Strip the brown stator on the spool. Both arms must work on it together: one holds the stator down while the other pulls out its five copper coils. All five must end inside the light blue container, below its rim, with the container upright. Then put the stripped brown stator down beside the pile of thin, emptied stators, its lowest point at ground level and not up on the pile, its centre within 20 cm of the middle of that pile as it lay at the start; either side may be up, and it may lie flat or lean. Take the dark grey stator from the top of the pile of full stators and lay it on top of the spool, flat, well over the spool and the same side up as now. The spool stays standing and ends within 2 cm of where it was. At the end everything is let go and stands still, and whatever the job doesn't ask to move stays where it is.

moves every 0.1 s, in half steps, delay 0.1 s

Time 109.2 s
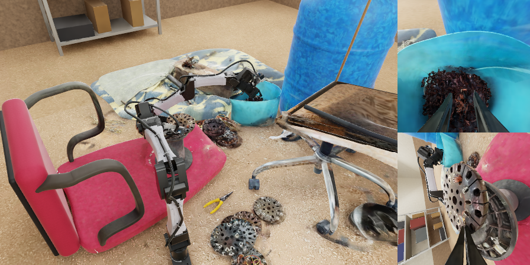C539 R470692507537554576488584447000 L597729632574558533541500409034

R508538497487500496500 L440364469510502486500
R508538499487500496500 L429380458509502491500
R506538499487500496500 L430406454507502495500
R506536499487500496500 L432426452506504497500
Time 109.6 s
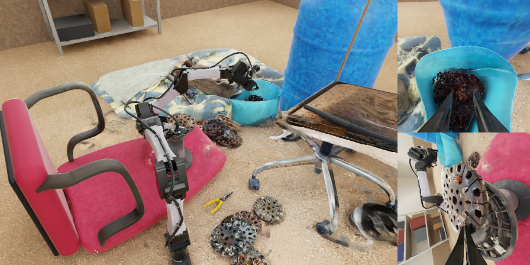C539 R470692507537554576488584447000 L588714628576555534540500408034

R506536499489500496500 L430440452506504499500
R506536499489500496500 L426442453
R508538499487500496500 L427434449504504497500
R508538497487500496500 L425430445504504497500
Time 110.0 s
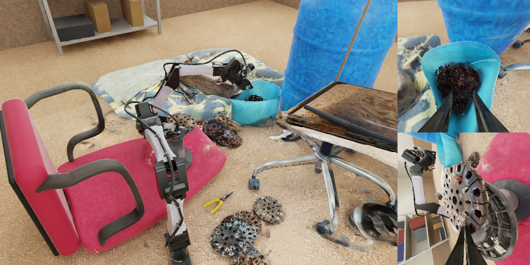C539 R470692507537554576488584447000 L578709621576557532537502407034

R508538499487500496500 L425434447504504497500
R506536499487500496500 L425442445504506497500
R506536499487500496500 L424448443502506500500
R506536499489500496500 L427452445502506502500
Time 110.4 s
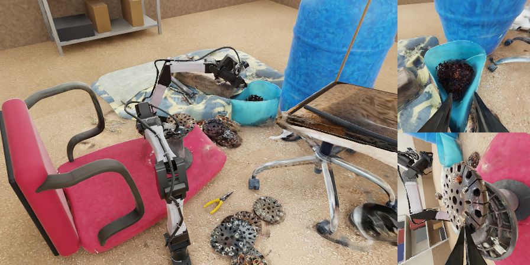C539 R470692507537554576488584447000 L568702612577557529533503406034

R506536499489500496500 L428452442502506500500
R508536499487500496500 L428452440502506500500
R508538497487500496500 L428456442502508500500
R506536499487500496500 L430456442502508500500
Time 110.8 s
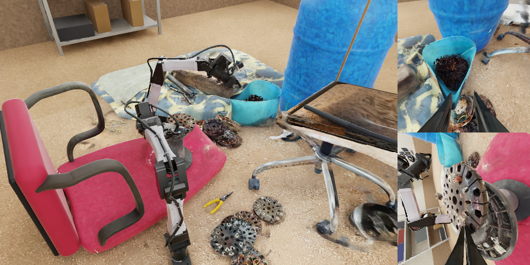C539 R470692507537554576488584447000 L558697602576560524528503404034

R506536499487500496500 L430458442502510500500
R506536499489500496500 L432460442502510500500
R506536499489500496500 L432462440502510500500
R508536499487500496500 L432464438504512499500
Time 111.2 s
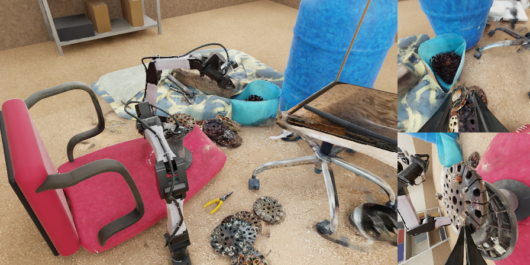C539 R470692507537554576488584447000 L549692592577562518520504402034

R508538497487500496500 L434466441504512499500
R506536499489500496500 L434468441502512500500
R506536499489500496500 L434468441502512500500
R508538497487500496500 L436466441502514498500
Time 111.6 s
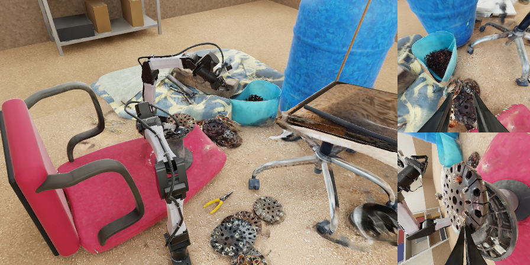C539 R470692507537554576488584447000 L540690580576564512511505401034

R508538497487500496500 L438462439501514496500
R508538497487500496500 L436458439501514496500
R506538499487500496500 L438458441501514496500
R506538499487500496500 L442452440499516494500
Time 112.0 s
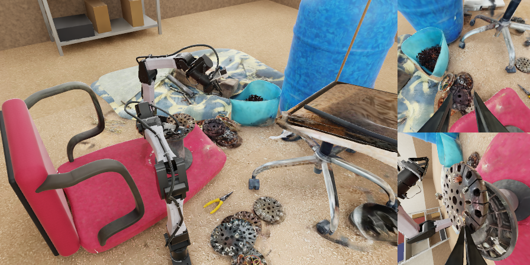C539 R470692507537554576488584447000 L531689568574567505500507400034

R506536499489500496500 L442450440499516492500
R506536499489500496500 L442452442499518492500
R508538499487500496500 L442456440499518492500
R508538497487500496500 L442458440499518492500
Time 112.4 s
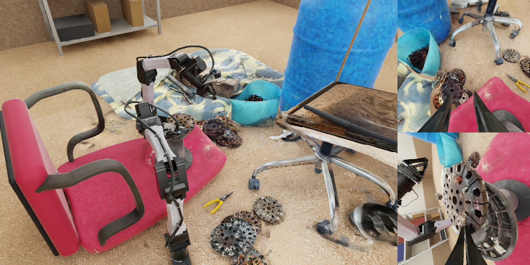C539 R470692507537554576488584447000 L523687556573569497488507401034

R508538499487500496500 L442460440499518494500
R508536499487500496500 L444464440499518494500
R506538499487500496500 L448470437499518494500
R506536499489500496500 L452482437502518498500
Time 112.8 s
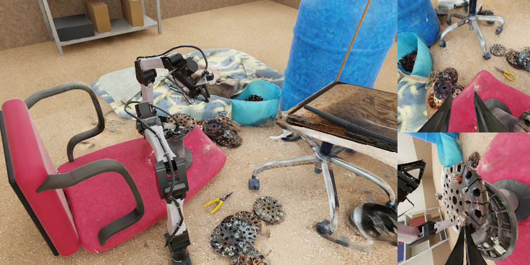C539 R470692507537554576488584447000 L514684545572569487476507403034

R506536499489500496500 L455490434504518499500
R508538499487500496500 L457496430504518499500
R508538497487500496500 L457498432504518499500
R508538499487500496500 L457502434504516497500
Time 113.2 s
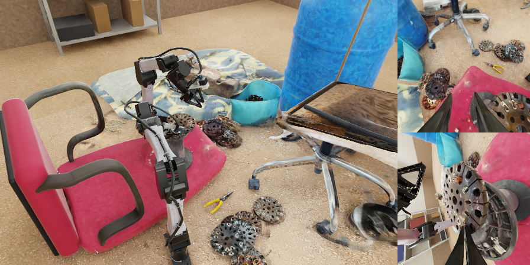C539 R470692507537554576488584447000 L506683532568570479464508407034

R506536499487500496500 L457502432502516498500
R506536499487500496500 L457504434502516498500
R506536499489500496500 L462506439502514498500
R506536499489500496500 L468506450504512497500
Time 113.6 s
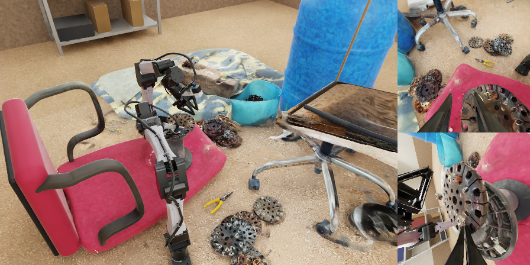C539 R470692507537554576488584447000 L498686521564571473453508412034

R506536499487500496500 L475504459502510498500
R508538497487500496500 L479500467501506496500
R506536499489500496500 L482498473501506496500
R506536499487500496500 L484494478499504496500
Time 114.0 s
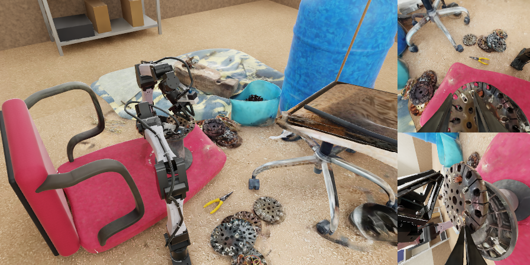C539 R470692507537554576488584447000 L494688514562573470448509415034

R508538497487500496500 L489494483
R506536499489500496500 L491494483499502496500
R506536499489500496500 L489496481
R508538499487500496500 L489496481499504496500
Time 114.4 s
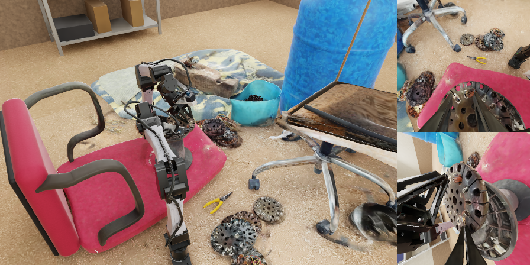C539 R470692507537554576488584447000 L492689511561573469446509416034

R508538497487500496500 L489496483
R508538497487500496500 L494492489
R508538499487500496500 L496492490
R506538499487500496500 L497492492
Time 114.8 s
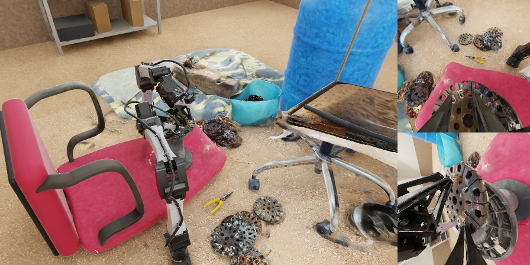C539 R470692507537554576488584447000 L491690510560573468445509417034

R506536499487500496500 L497492492
R506536499489500496500 L497490494
R506536499489500496500 L497490494
R506538499487500496500 L497490494
R508538497487500496500 L497490494
R506538499487500496500 L497490494
R506536499487500496500 L497490494
R506536499489500496500 L497490494
R506536499489500496500 L497490494
R508538499487500496500 L497490494
R508538497487500496500 L497490494
R506538499487500496500 L497490494
R506538499487500496500 L499492496
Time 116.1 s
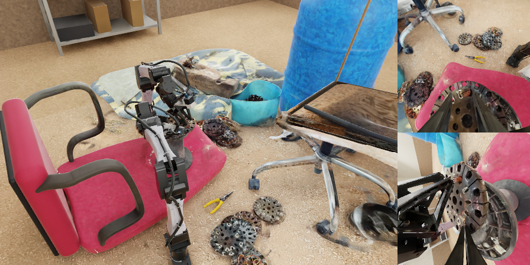C539 R470692507537554576488584447000 L491690509560573468445509417034

R506536499487500496500 L502492498
R506536499489500496500 L502496500
R506536499489500496500 L502496500
R506536499487500496500
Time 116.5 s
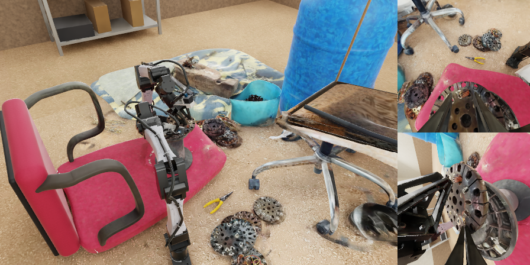C539 R470692507537554576488584447000 L491689509561572468445510417034

R508538497487500496500
R506536499489500496500
R506536499489500496500 L498504500
R508538499487500496500 L496510501
R508538497487500496500 L492514503
R508538497487500496500 L491520509
R506538499487500496500 L492514511
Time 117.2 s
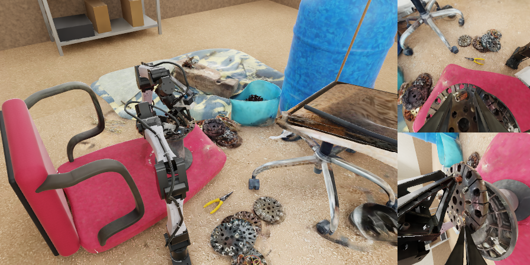C539 R470692507537554576488584447000 L491691507562572467445510417034

R506538499487500496500 L492512515
R506536499489500496500 L493506517
R506536499489500496500 L491502520
R508538499487500496500 L491502520
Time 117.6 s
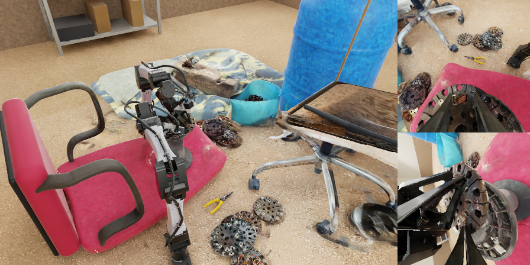C539 R470692507537554576488584447000 L491694507561572468445510417034

R508538497487500496500 L491506520
R508538499487500496500 L493512519
R506538499487500496500 L493516517
R506538499487500496500 L493520519
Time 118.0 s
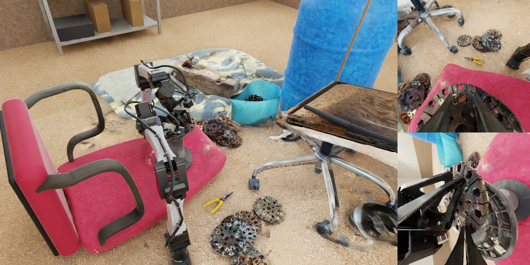C539 R470692507537554576488584447000 L491694507562570466445509417034

R506536499489500496500 L493524519507502503500
R506536499489500496500 L500500500500500500500
R506538499487500496500
R508538497487500496500
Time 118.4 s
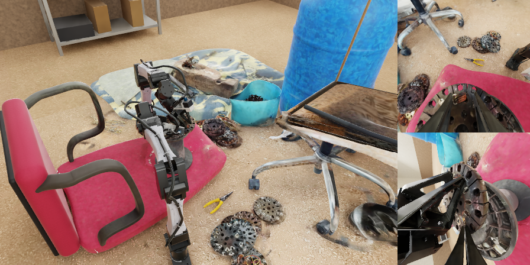C539 R470692507538554576488584447000 L491694507563569465445508417034

R506538499487500496500 L499502504
R506536499487500496500 L499502504500500500465
R506536499489500496500 L499502504500500500465
R506536499489500496500 L494504499498504502482
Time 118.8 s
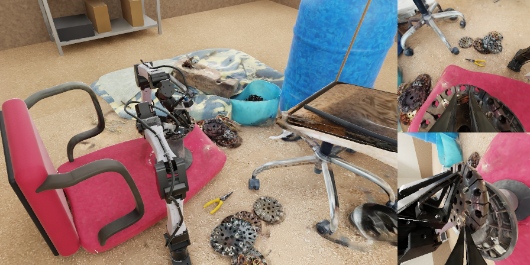C539 R470692507538554576488584447000 L492693507564569467447509416018

R508538499487500496500 L491504497499504504482
R508538499487500496500 L491504497499504504482
R506538499487500496500 L493496497
R506536499487500496500 L493488495
R506536499487500496500 L493474493
R506536499489500496500 L493462493
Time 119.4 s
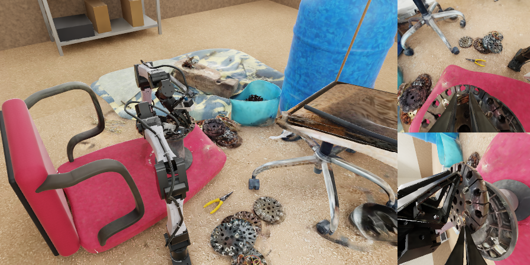C539 R470692507538554576488584447000 L492693507564569467447510416019

R506536499489500496500 L493470493
R506536499487500496500 L493490495
R508538497487500496500 L493506497
R506536499489500496500 L493510497
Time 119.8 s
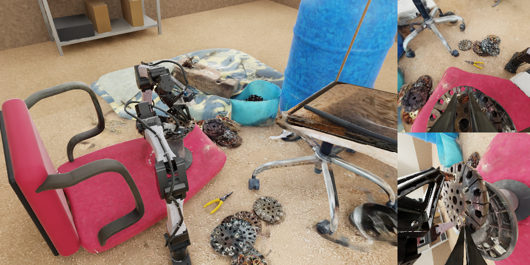C539 R470692507538554576488584447000 L492687507565568466447508416019

R506536499489500496500 L491508497
R508538499487500496500 L491508497
R508538497487500496500 L491508497
R508538499487500496500 L493506497
R506538499487500496500 L493506497
R506536499487500496500 L493506497
R506536499489500496500 L493506497
R506536499489500496500 L492506499
R506538499487500496500 L492506499
R508538497487500496500 L494504499
R506538499487500496500 L494504499
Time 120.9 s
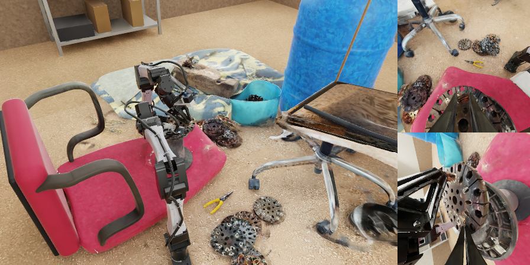C539 R470692507538554576488584447000 L492688506564569465446508416019

R506536499487500496500 L494504499
R506536499489500496500 L496504499
R506536499489500496500 L496504499
R506538499487500496500 L496504499
R508538497487500496500 L496504499
R506536499487500496500 L496504499
R506536499489500496500 L496504499
R506536499489500496500 L496504499
R506538499487500496500 L496502501
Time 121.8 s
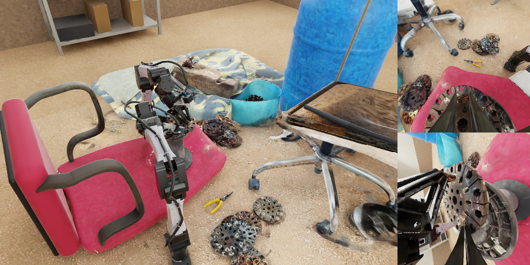C539 R470692507538554576488584447000 L492688506563569465445508417019

R508538497487500496500
R506538499487500496500
R506536499487500496500
R506536499489500496500
R506536499489500496500 L506496513500496498490
R506538499487500496500 L514490524500494498490
R508538497487500496500 L528482548500488498490
R506538499487500496500 L539472571497482496490
R506536499487500496500 L545464578495482495490
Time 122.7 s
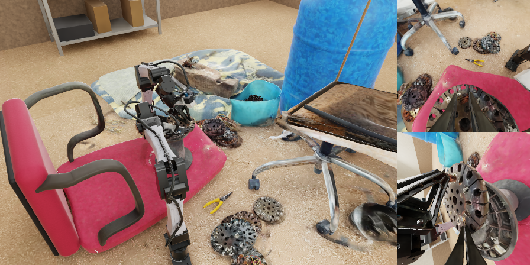C539 R470692507538554576488584447000 L493689508563570467447508416019

R506532499489500496500 L541460585493480493490
R506528499489500496500 L538466589495480495490
R506524499489500496500 L540476589497480494490
R506512499491500497500 L544484590499478496490
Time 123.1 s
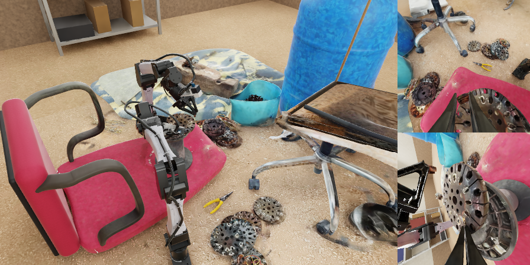C539 R470692507538554576488584447000 L500684520568568472457506410019

R504500501493500497500 L544486590499478496490
R504490501 L544486588499478494490
R505478503500500500500 L542488589499480494490
R505466503 L542488589499480492490
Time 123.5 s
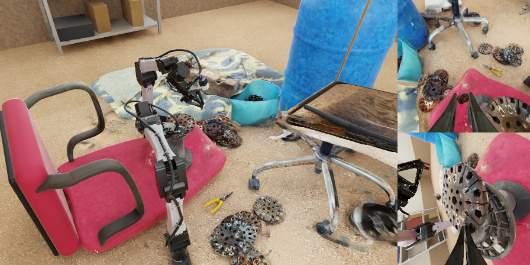C539 R470692506538556574489582444000 L508683533571567481469506405019

R507458503507500503500 L542490587499480492490
R515452504513494504500 L540494585499480494490
R523454503517490503500 L541498585499480494490
R532454499516488501500 L541500583499480494490
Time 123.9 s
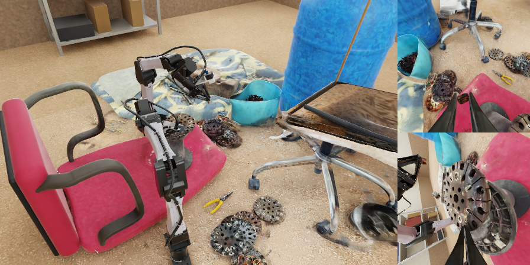C539 R469690507535556575489582444000 L516682546575565489481505402019

R543464487516484500500 L539502583501480494490
R547472487516478500500 L539502583501482496490
R546480485514474498500 L539502583501482496490
R543482487514472498500 L539504583501482494490
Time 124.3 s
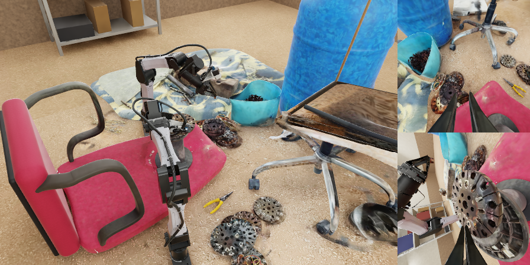C539 R475687507528550582489586451000 L524684558577564498494504400019

R539484488516470498500 L541508581501482494490
R537486488516468498500 L539510579501484496490
R534486487516468496500 L539510579501484496490
R531482489516466498500 L542516576501484496490
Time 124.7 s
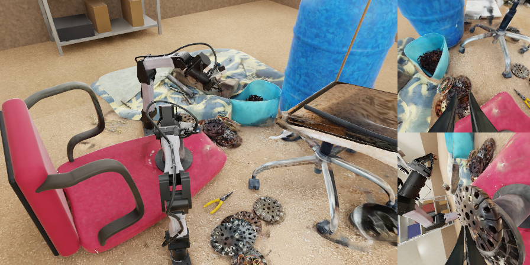C539 R482687507517544588493590457000 L533685570579561507506503400019

R526482488516466498500 L544522574504484497490
R526482488518466497500 L548530572504486499490
R524480486520466497500 L552538571504486501490
R524480486520466499500 L551542569505486503490
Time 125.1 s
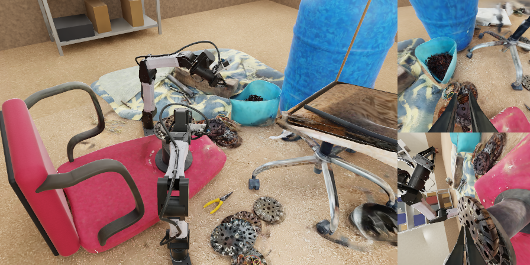C539 R489687507505538592497593462000 L540685582580558514516501401019

R522478486520464499500 L551544569505488503490
R522478484522464499500 L553542571504488501490
R520478485522464497500 L553540569504490501490
R520482483520464497500 L553544567505490503490
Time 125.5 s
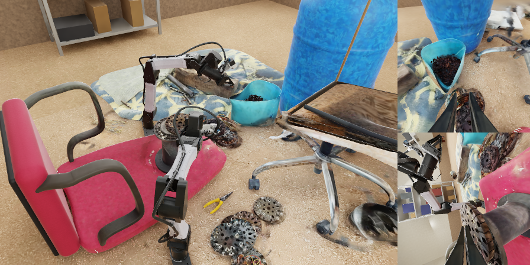C539 R496686506492530595499595470000 L549689593580556521525501403019

R520482485520464497500 L557542566504490501490
R520490487520466499500 L557534564504490499490
R515500490518466499514 L559524566504492497490
R512504488516466500506 L560516563503492493490
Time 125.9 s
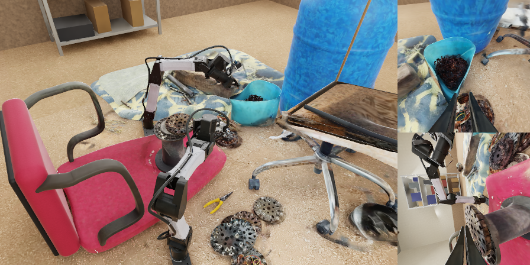C539 R501684505478520596501598480002 L558697603577558527531503405019

R510504488516466498500 L560512563503494493490
R504510487516466498500 L560518561503494495490
R496516486516466498506 L564520561503494493490
R494520485514468498506 L564520559503496493490
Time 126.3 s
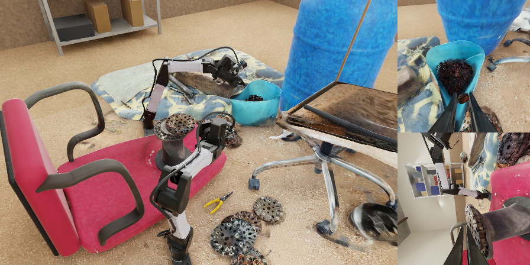C539 R503686505464512592502599488004 L568701612577556531536502407019

R494522485514470496508 L565522557503496495490
R496522486514470496506 L567522556503496495490
R496522486514472496500 L567520554503498493490
R496522486514472498505 L567526552503498495490
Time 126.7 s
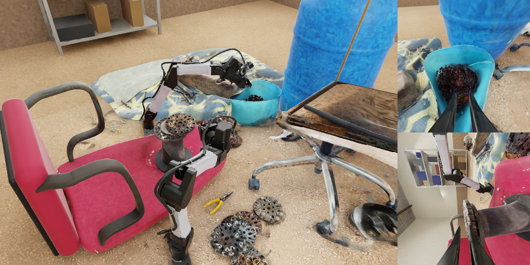C539 R503690505450506587503600495012 L579706620577554534539502408019

R496522486512474498505 L569528550503498495490
R498520486508476501500 L564530545
R496514486506480501500 L551552539
R494508487504484501500 L540566534501500504490
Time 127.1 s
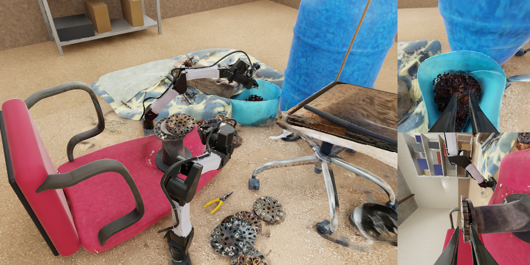C539 R501693505439501579505600502017 L590712626578552535541501409019

R494504489502488502500 L531562530501500506490
R495500491502492500500 L524566525499500506490
R493496493502494500500 L516574522497500509490
R491492495 L513578520497500509490
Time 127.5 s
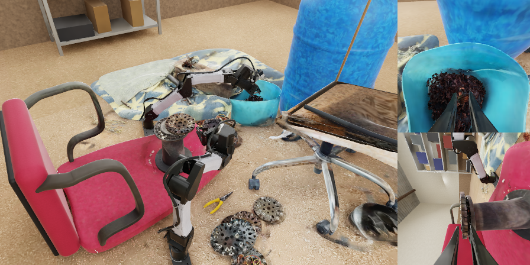C539 R500694504434500575503600503017 L595723629576556535541502409019

R495492497 L511582521498500510490
R495492497 L509582519498500510490
R495492497504498497500 L507574519498500510490
R495492497 L507560519497500507490
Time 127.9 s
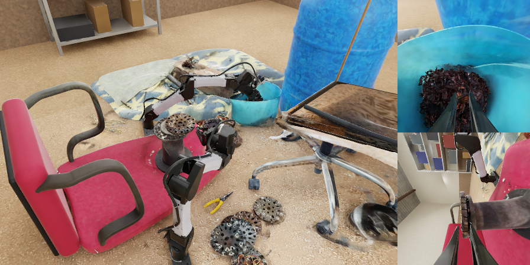C539 R500694504434500575503600503017 L597733629573559533540502408019

R495492497 L505548519497498505490
R495492497 L505534519
R495492497 L505526517498498502490
R495492497 L505526517
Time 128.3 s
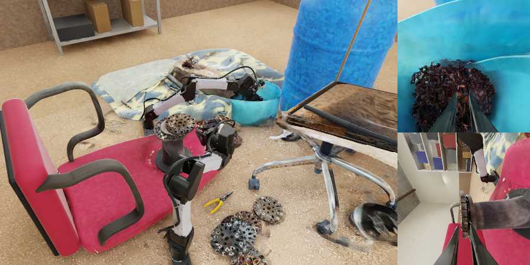C539 R499694504434500575503600503017 L597740630571562532540502408019

R498492498 L505526517
R498492498 L503526518
R500492498 L503524520498498502490
R500492498 L501522520
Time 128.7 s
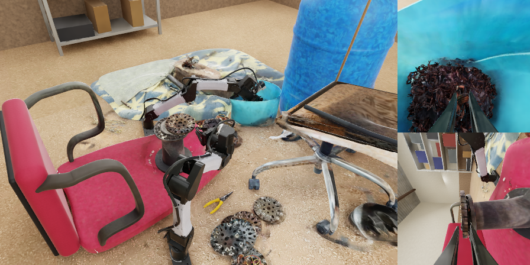C539 R499694504433500575503600503017 L598742629571563532540502408019

R500492498 L501522518
R500492498 L501514518
R500492498 L500506516
R500492498 L500504516
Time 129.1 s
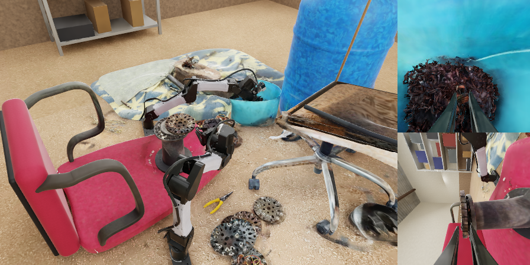C539 R499694504433500575503600503017 L598745630570564532539502408019

R500492498 L499504516
R500492498 L499504516
R500492498 L499504516
R500494498 L499504516
R500494498 L499504516
R500494498 L499504516
R500494498 L499504516
R500494498 L499504516
R500494498 L499504516
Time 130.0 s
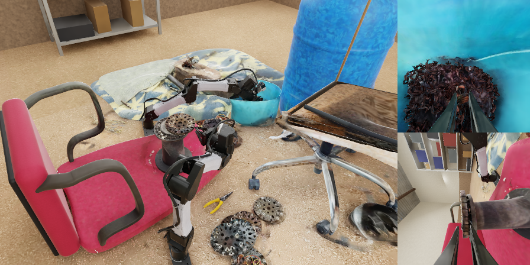C539 R499694504433500574503600504017 L598745630570564532539502408018

L499504516
L499504516
L499504516
L499504516
